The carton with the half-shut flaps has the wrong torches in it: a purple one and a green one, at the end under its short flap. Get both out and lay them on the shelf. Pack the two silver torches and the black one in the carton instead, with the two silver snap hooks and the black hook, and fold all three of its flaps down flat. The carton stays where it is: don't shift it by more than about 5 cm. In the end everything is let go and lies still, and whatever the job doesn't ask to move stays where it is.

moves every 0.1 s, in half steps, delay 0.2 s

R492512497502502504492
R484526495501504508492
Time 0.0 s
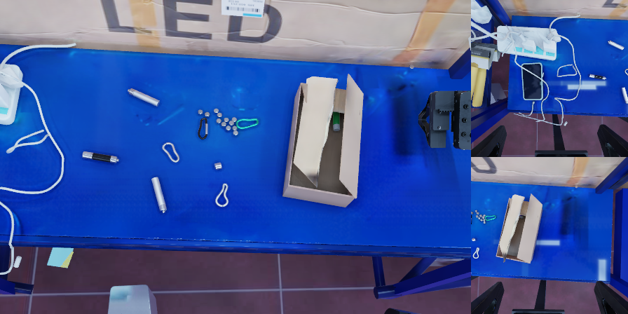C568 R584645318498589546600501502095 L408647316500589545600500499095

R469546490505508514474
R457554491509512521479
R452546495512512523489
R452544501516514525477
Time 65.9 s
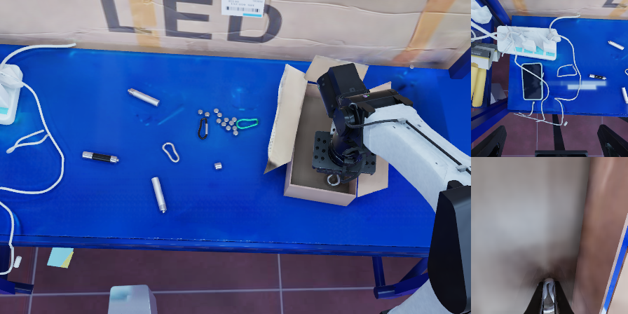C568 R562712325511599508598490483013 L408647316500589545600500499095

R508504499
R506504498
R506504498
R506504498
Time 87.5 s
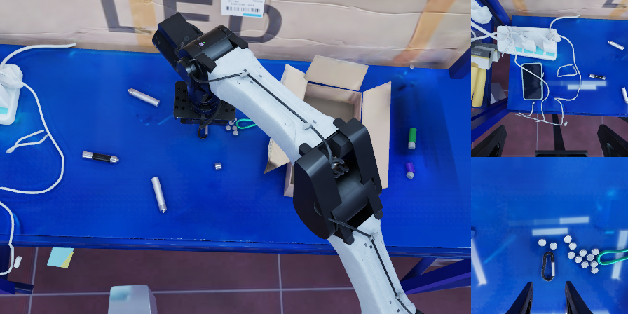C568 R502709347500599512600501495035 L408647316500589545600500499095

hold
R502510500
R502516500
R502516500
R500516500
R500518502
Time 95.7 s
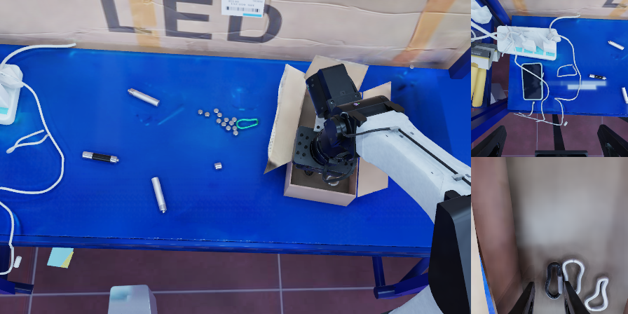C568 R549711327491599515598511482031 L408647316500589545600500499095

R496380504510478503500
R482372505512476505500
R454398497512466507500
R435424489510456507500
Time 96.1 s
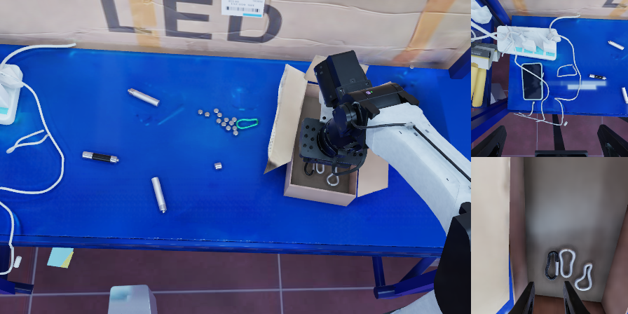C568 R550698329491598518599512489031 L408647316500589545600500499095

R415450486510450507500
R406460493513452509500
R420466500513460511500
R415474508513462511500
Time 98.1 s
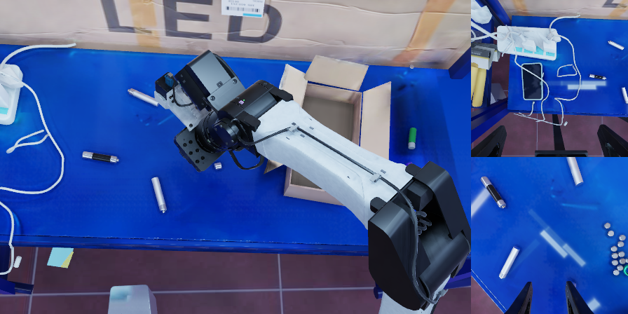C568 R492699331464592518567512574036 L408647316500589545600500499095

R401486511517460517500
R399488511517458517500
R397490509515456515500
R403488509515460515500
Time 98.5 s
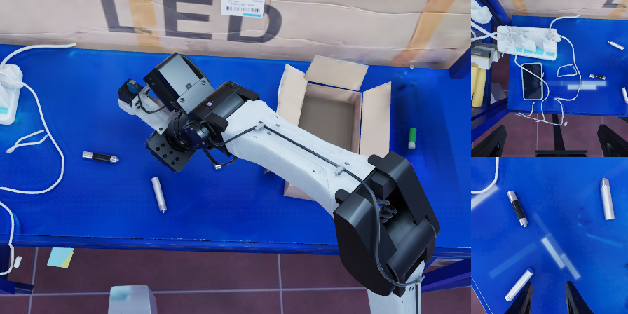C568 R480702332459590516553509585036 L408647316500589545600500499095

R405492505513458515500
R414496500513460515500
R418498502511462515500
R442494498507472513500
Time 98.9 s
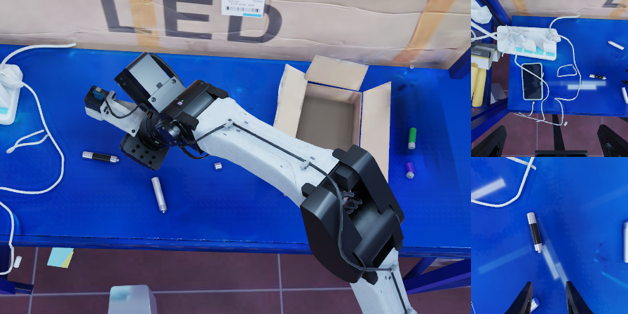C568 R467703334454588513537505593036 L408647316500589545600500499095

R450496498507476513500
R456496499505480510500
R454498503505482512500
R456500501505484512500
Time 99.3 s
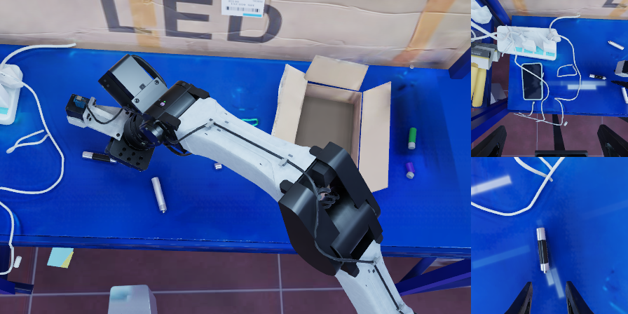C568 R462706334452587511527503596036 L408647316500589545600500499095

R462500497503486512500
R462496499505488512500
R462496501505488512500
R464496501503488512500
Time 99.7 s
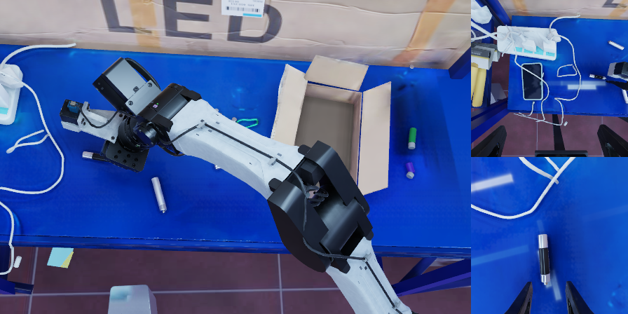C568 R459710334451587509524503597036 L408647316500589545600500499095

R464494501503488512500
R468488502503490512500
R470482502503492512500
R472478502503492512500
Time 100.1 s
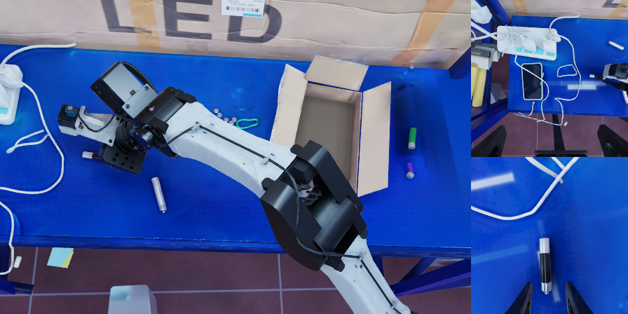C568 R458712334451587509522502598036 L408647316500589545600500499095

R472478502503492512500
R472480500503492512500
R472480500503492512500
R474482500503492512500
R474482500501492512500
R476482500501494510500
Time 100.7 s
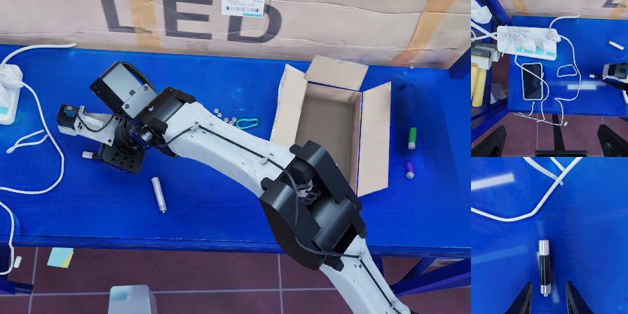C568 R457712334451587509521502598036 L408647316500589545600500499095

R476482498501494510500
R476482498501494510500
R476484498501494510500
R476484500501494510500
R476482500501494510500
R476482500501494510500
R476482500501494510500
R476484500501494510500
R478484500501494510500
R480486499501494510500
R482488499501494508500
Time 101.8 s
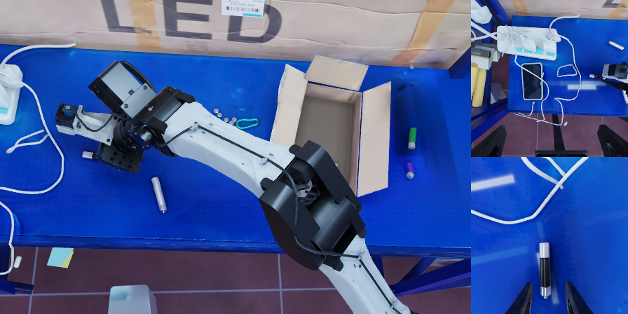C568 R456711334450586509521502598036 L408647316500589545600500499095

R484488499501494508500
R484488499501494508500
R484490499501494508500
R484490499502496506500
R486490499502496506500
R486490499502496506500
R484496497502496506500
R482502497500496506500
R482504497500496506500
R484508495500496506500
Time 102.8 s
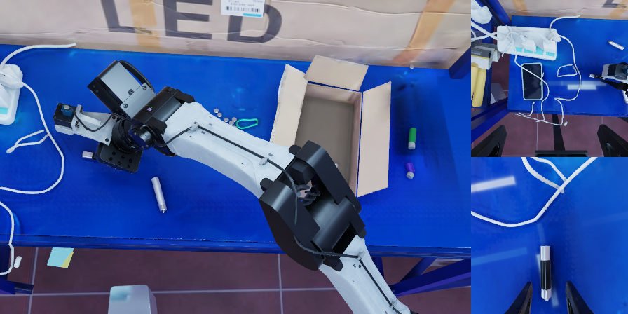C568 R455711334449585509520502598036 L408647316500589545600500499095

R484510497500496506500
R484508495502496506500
R486514493500496506500
R489520491
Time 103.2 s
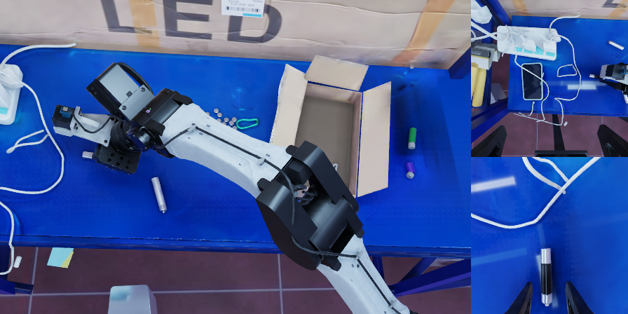C568 R455712334448585509519501598036 L408647316500589545600500499095

R490522493
R492522493
R492524493
R492520493
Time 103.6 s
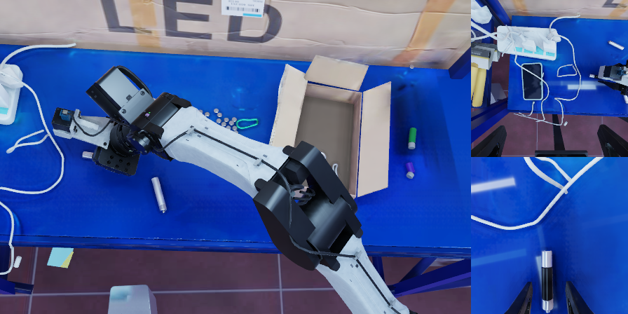C568 R454714334448585509519501598036 L408647316500589545600500499095

R492522495
R492522493
R492522493
R492522493
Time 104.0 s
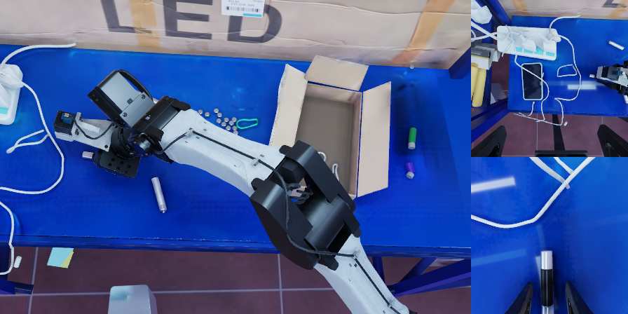C568 R454717334448585509519501598036 L408647316500589545600500499095

R494526494
R497528492
R499534490
R501542488
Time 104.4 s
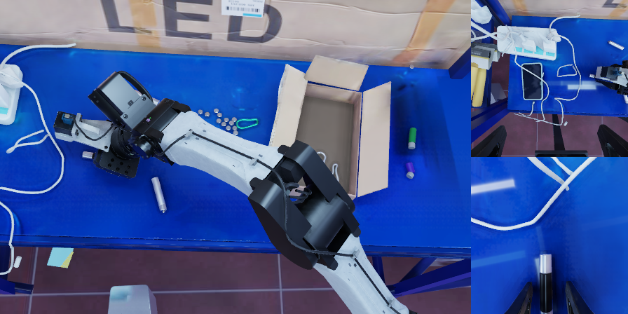C568 R453717335446583510519500598036 L408647316500589545600500499095

R503542488494498498500
R507542486494498496471
R509542485492498493471
R500500500500500500485
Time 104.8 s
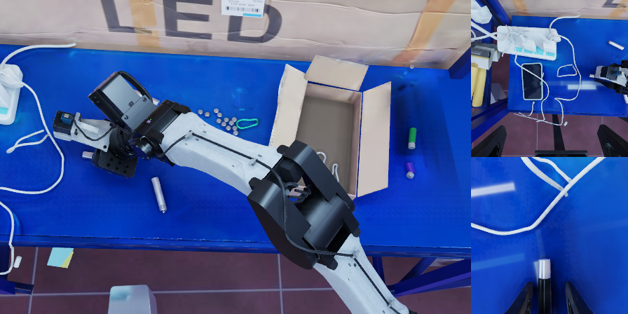C568 R452717335444582511518500598022 L408647316500589545600500499095

R500500500500500500495
R500502500500500500495
R500502500500500500495
R504486500500502500490
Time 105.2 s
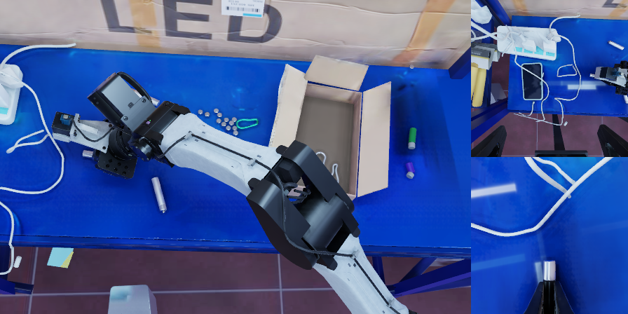C568 R452717334443582510518500598012 L408647316500589545600500499095

R510472501500506500490
R530442502500514498490
R552414506500520498490
R572404507500532498490
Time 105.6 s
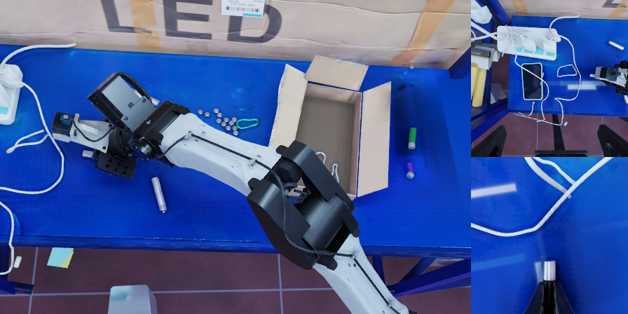C568 R452717334444582510519500598012 L408647316500589545600500499095

R579398514504540502490
R569418521506538504490
R575438523504540502490
R578452526504542502490
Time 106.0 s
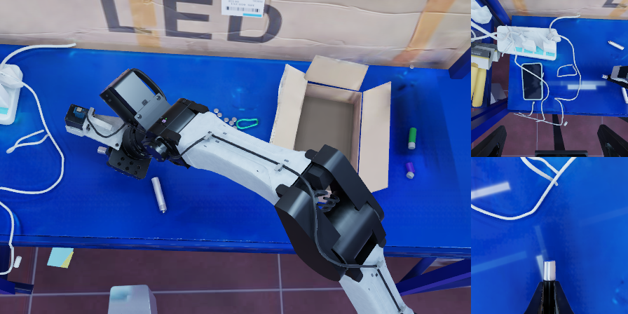C568 R463707333449584517532500595012 L408647316500589545600500499095

R579456524506540502490
R580444528508542507490
R580436532511542509490
R574436531511540509490
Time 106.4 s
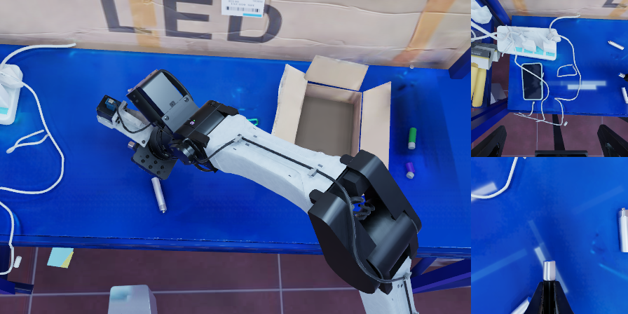C568 R477706334456587524548500588012 L408647316500589545600500499095

R576440531512542507490
R580444530512544507490
R578450526510540507490
R584450526510542505490
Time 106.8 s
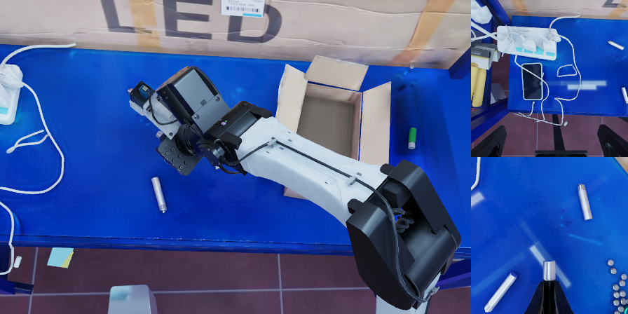C568 R489701336462586533564498577012 L408647316500589545600500499095

R586448526510542505490
R583452522510540505490
R589454518508542503490
R593456517506544500490
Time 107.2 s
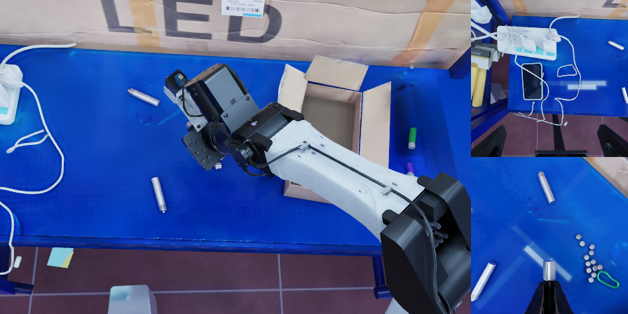C568 R502697338469585542577497564012 L408647316500589545600500499095

R591460513506542500490
R595462511506542500490
R597466511504542500490
R593466511504540498490
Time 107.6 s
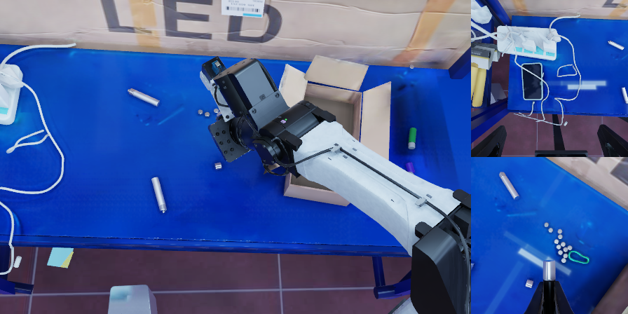C568 R514693340478585548587496549012 L408647316500589545600500499095

R595470511504542498490
R598474507504542498490
R594478505504540498490
R598480507506542498490
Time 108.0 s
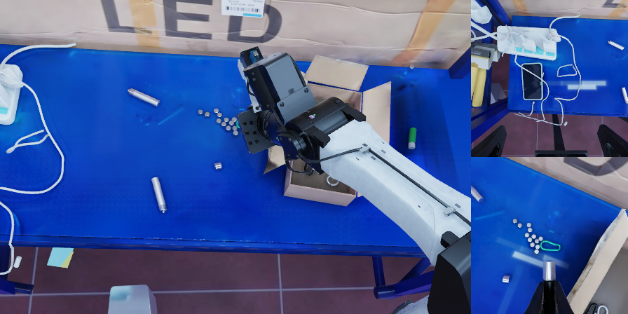C568 R528691342488585551595495531012 L408647316500589545600500499095

R600482507506542498490
R594484507506540496490
R596486507506540496490
R596488507506542496490
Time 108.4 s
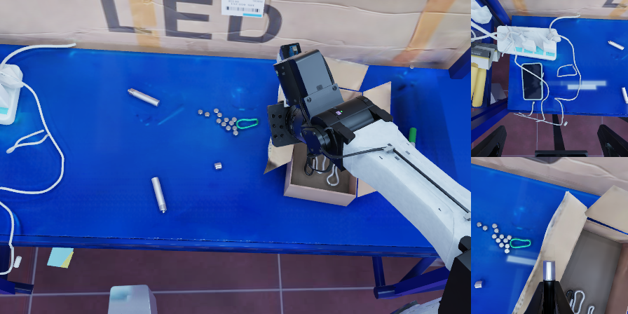C568 R542691343499585552599493513012 L408647316500589545600500499095

R592488505506540496490
R588498504508540497490
R584510504508542497490
R572528505508538497490
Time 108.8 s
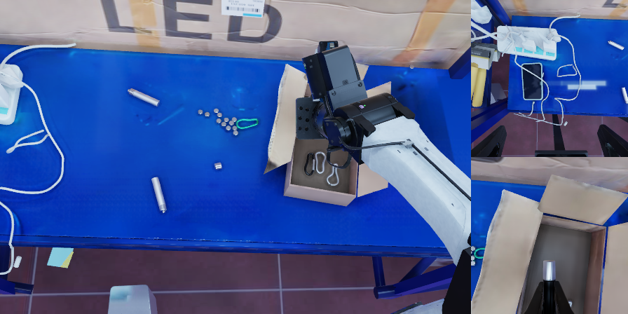C568 R555692344510586551599491495012 L408647316500589545600500499095

R559536512510532499490
R539548515512526499490
R529552514510522499490
R519540513510518499490
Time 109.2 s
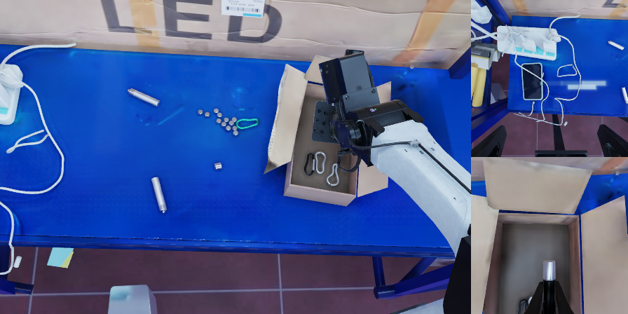C568 R564700342519586548597490480012 L408647316500589545600500499095

R517526517512516499490
R517516519514516499490
R517516515512514499490
R517512513510512497490
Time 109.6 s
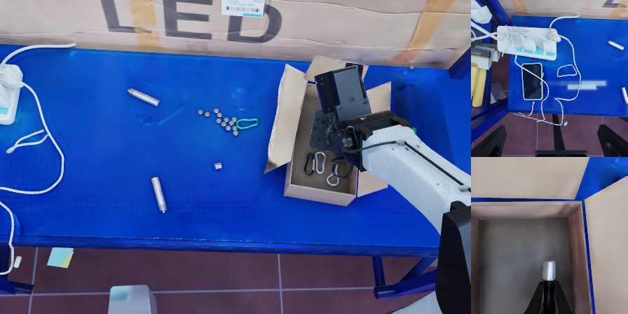C568 R564707342521586547596490475012 L408647316500589545600500499095

R515510509508510497490
R515508509508510497490
R514508507508508499490
R514510507508508499490
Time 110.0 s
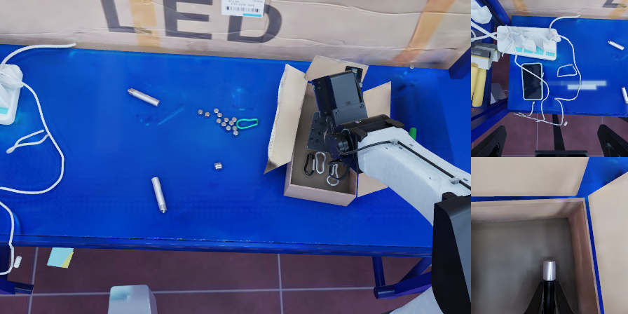C568 R565710343522585548596490473012 L408647316500589545600500499095

R514510507506508498490
R514506507506506498490
R514506503504506498515
R514506501502506498515
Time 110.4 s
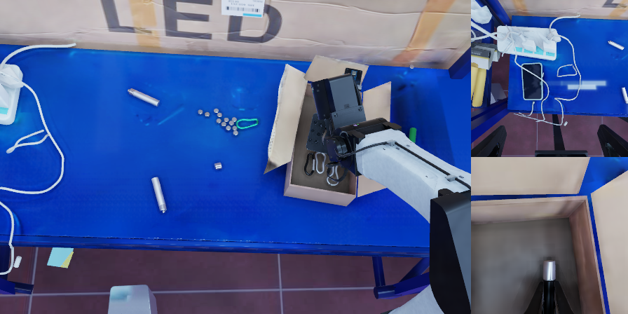C568 R565711344522584549596491472012 L408647316500589545600500499095

R514506499502506496513
R510506499
R510506497
R510506497
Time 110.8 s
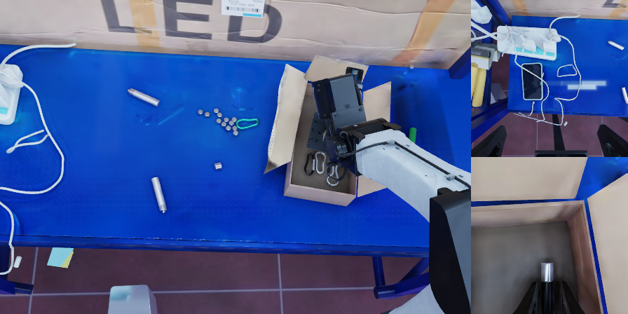C568 R566711344523583550595491471026 L408647316500589545600500499095

R510506497
R508506497
R510506497
R508506497
R508506497
R508506495
R508506497
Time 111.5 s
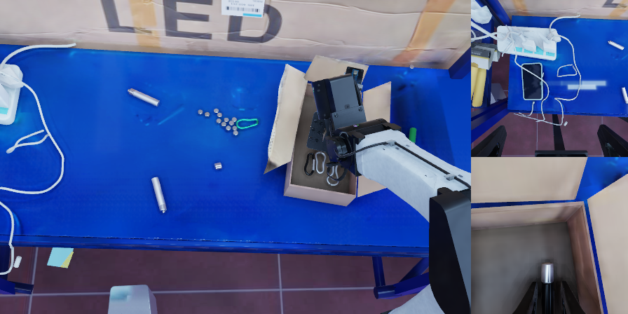C568 R566711345523583550595491471026 L408647316500589545600500499095

R508506495
R508506495
R508506495
R508506495
R508506495
R508506495
R508506495
R506506494
R506506494
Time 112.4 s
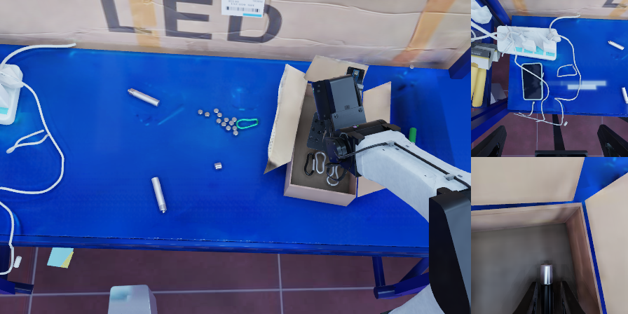C568 R566711345524582551595491470026 L408647316500589545600500499095

R504492494496498500500
R502476494
R494440496496490500500
R488404497498484500500
R468380506502476504500
R447370516506470506500
R425396517504460506500
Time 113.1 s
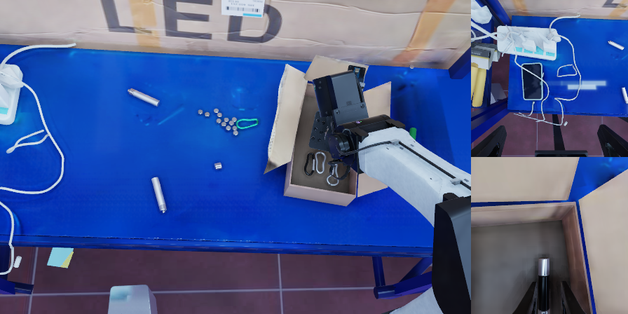C568 R566704344524583550596489473026 L408647316500589545600500499095

R411424510500452506500
R428450503498458506500
R423460507500460506500
R415462514503458508500
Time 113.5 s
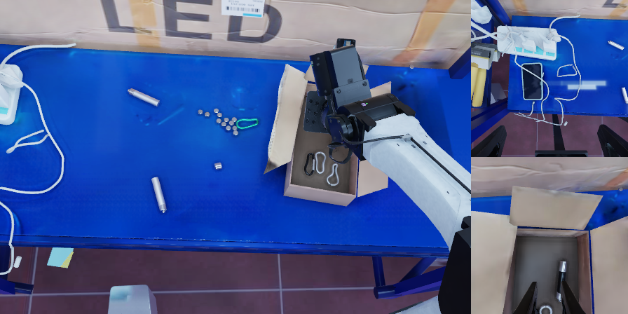C568 R556694347513583554599491489026 L408647316500589545600500499095

R411464518505460508500
R402472521505456508505
R400476525505456508505
R404474527507458509500
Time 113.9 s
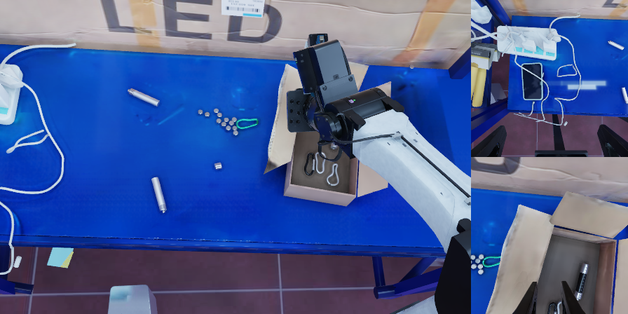C568 R545692348503584554600493505028 L408647316500589545600500499095

R398472531509456511500
R395474533509456513500
R399474533511458513500
R396478531511456513500
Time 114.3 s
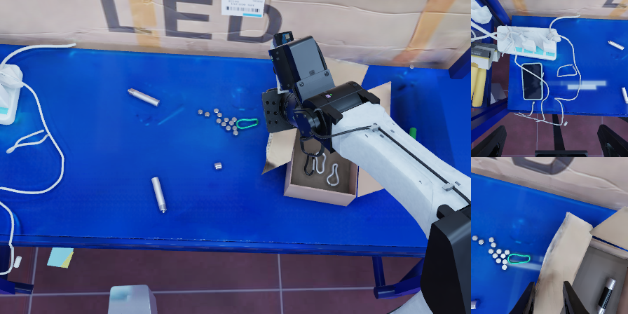C568 R533694351492585552597494523030 L408647316500589545600500499095

R392480530511454513500
R396478531511456513500
R394480531511456515500
R392480528511454515500
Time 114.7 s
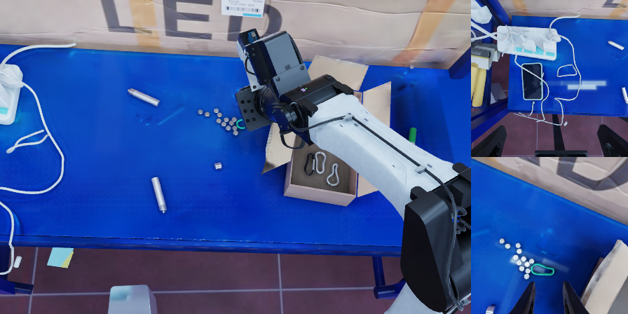C568 R521697354482585550592496540030 L408647316500589545600500499095

R396478529511456515500
R390478526511454515505
R388480526511452515505
R394478523511456515500
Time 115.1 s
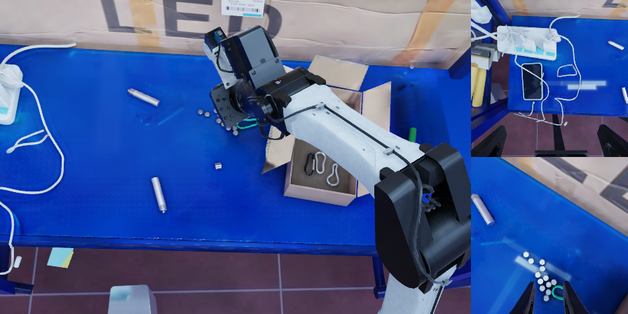C568 R508700358471584546584498555032 L408647316500589545600500499095

R392480522509454515500
R392482520509452515500
R396480519509454515500
R403490509505454512500
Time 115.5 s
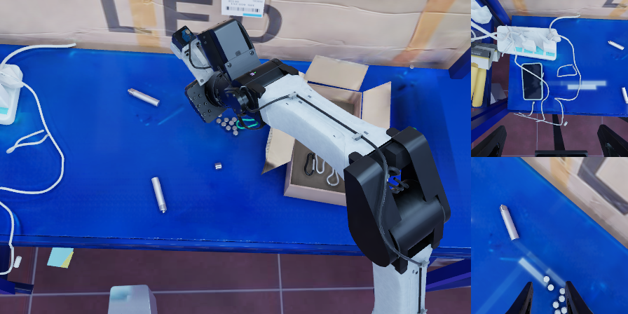C568 R495702362461582541572500569035 L408647316500589545600500499095

R410494502503456510500
R416494502503458510500
R440488496503466508500
R450492492501472508500
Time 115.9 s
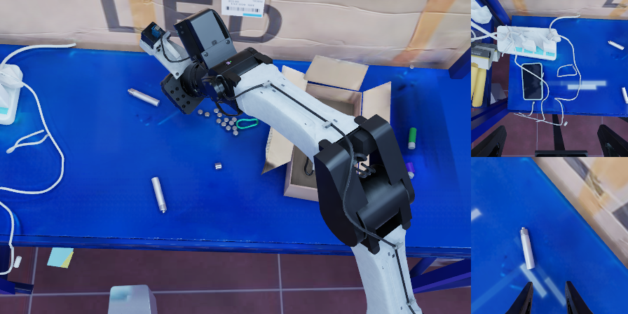C568 R483705366452580535560501580035 L408647316500589545600500499095

R459492491501478508500
R456494497503480508500
R458496495503482508500
R460492495503482510500
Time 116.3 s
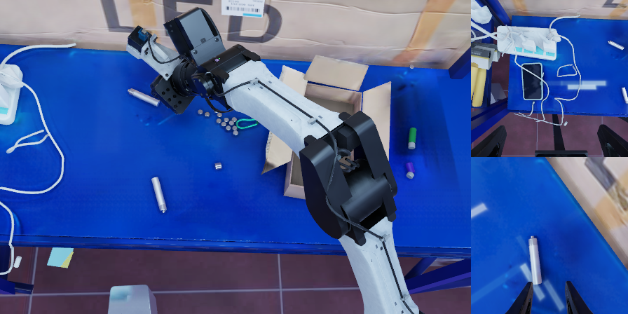C568 R479709366450581531554501584035 L408647316500589545600500499095

R462486497503484510500
R462482501505484512500
R462482503505484512500
R464482501505486512500
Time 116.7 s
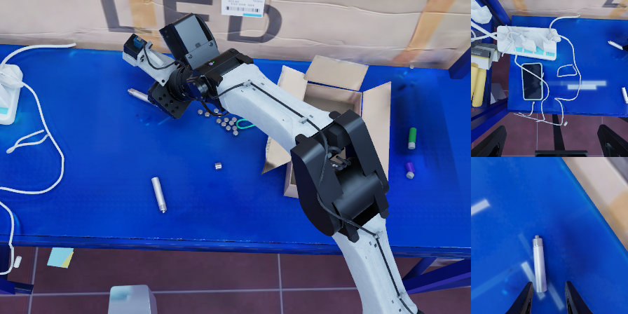C568 R477712365449581529552502586035 L408647316500589545600500499095

R466478502507486511500
R468472502507488511500
R468468502507488513500
R468468504507488513500
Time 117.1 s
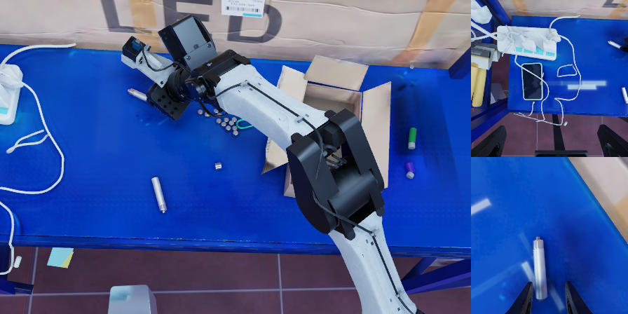C568 R477714365449582528550502586035 L408647316500589545600500499095

R470468504507488513500
R470468502507490511500
R470470502505490510500
R472470502505490510500
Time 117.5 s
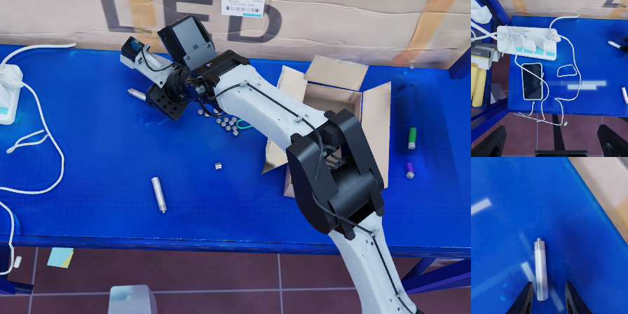C568 R476714365449581528550502587035 L408647316500589545600500499095

R472470504505490510500
R472470502505490510500
R474470502505490510500
R474472500505490510500
R474472500505490510500
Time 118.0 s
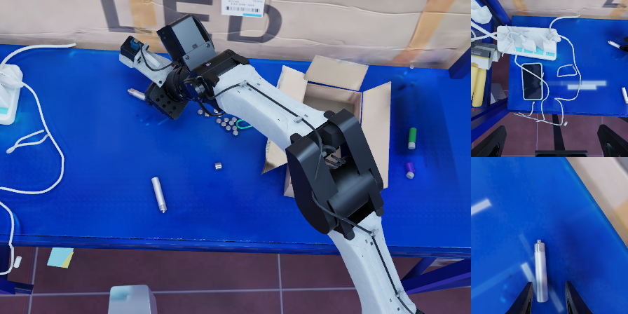C568 R476713365448581528550502587035 L408647316500589545600500499095

R474472500505490510500
R474472500505490510500
R474472500505490510500
R476474502505490508500
R480476503505492508500
R488486501504496504500
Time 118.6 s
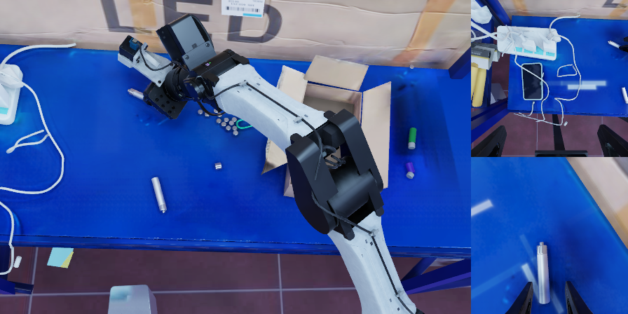C568 R474712365446579527548502588035 L408647316500589545600500499095

R496496500
hold
hold
R498504498
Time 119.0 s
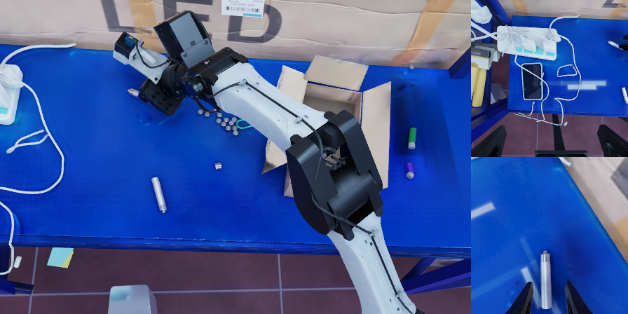C568 R473710366444578528546502589035 L408647316500589545600500499095

R498510496
R498512496
R500518494
R505526490
R505528490
R505530490
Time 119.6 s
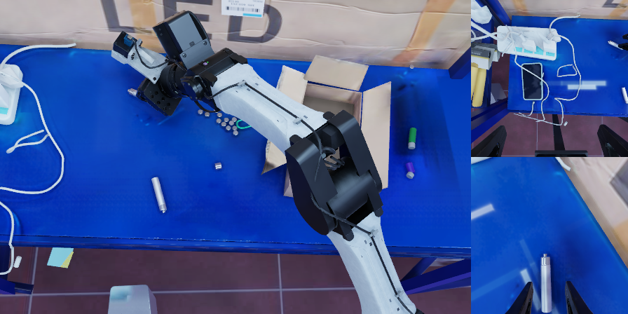C568 R472710366443577529546501589035 L408647316500589545600500499095

R503528492
R505528492
R505532492
R505534492
